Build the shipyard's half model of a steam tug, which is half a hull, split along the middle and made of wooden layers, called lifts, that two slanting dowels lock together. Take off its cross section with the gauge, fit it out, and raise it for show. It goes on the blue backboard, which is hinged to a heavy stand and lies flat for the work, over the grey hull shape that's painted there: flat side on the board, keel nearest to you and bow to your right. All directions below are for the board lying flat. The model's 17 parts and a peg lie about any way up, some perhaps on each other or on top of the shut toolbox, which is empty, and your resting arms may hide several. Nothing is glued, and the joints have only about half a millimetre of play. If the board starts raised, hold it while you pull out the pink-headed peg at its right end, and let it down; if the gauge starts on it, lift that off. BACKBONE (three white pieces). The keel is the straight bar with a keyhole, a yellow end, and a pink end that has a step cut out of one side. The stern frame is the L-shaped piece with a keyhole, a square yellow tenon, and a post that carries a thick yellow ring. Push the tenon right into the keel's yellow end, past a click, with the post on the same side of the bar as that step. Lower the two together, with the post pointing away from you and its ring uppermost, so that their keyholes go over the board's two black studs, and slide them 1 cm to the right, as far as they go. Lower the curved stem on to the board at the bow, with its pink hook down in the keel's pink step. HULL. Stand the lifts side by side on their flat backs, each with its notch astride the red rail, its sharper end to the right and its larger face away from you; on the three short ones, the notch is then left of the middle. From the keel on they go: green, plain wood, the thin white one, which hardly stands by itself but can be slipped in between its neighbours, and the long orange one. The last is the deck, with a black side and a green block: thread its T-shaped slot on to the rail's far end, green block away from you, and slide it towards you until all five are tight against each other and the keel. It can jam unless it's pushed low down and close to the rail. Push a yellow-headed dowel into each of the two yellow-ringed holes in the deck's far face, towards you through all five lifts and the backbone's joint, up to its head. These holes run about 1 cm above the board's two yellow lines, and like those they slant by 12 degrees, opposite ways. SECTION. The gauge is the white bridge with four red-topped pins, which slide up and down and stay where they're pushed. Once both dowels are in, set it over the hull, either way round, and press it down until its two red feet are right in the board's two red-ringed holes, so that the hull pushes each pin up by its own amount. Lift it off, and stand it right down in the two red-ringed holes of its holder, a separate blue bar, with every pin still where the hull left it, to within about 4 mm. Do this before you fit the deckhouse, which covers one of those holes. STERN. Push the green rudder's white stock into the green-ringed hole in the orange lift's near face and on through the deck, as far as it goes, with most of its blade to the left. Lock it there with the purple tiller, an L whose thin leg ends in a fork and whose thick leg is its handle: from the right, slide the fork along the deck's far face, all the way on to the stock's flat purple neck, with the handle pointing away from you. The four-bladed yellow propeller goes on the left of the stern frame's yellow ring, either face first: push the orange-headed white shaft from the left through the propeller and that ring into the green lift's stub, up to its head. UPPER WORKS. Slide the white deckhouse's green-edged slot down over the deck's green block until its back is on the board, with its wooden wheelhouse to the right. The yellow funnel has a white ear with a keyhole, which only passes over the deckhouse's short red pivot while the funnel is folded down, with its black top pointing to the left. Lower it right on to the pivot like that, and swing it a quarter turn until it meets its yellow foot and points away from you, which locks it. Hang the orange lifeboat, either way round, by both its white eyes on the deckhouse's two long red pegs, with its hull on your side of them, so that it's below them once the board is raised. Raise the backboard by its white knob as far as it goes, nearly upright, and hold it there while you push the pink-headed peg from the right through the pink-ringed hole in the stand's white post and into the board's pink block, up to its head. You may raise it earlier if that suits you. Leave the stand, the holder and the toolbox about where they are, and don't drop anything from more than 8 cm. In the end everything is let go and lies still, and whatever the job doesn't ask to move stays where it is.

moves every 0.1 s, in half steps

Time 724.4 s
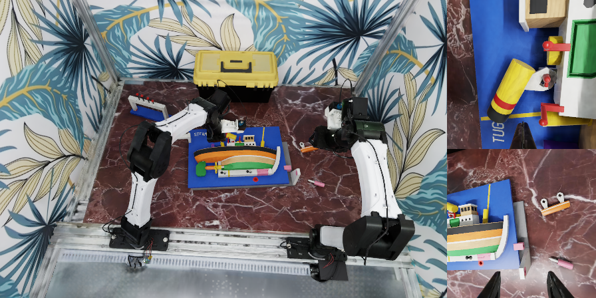C560 R573693363480588544596525493043 L494733393525595518505517402000

L509526517
L520522525
L526508528
L528500524
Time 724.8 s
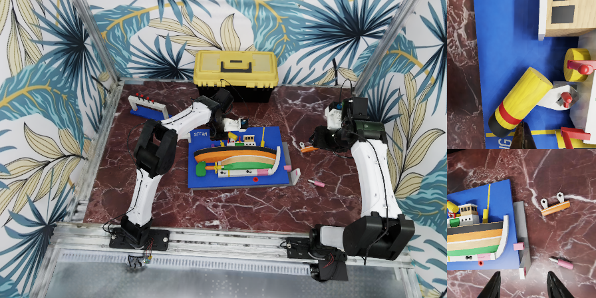C560 R573693363480588544596525493043 L497735397524595517505517401000

L529502518
L533506508
L532512502
L532512502494498502500
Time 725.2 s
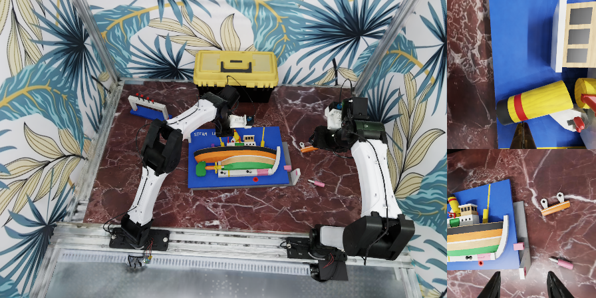C560 R573693363480588544596525493043 L503734400526595518503517402000

L533512508494496502500
L530508506496498498500
L526504500498498494500
L522502493498500494500
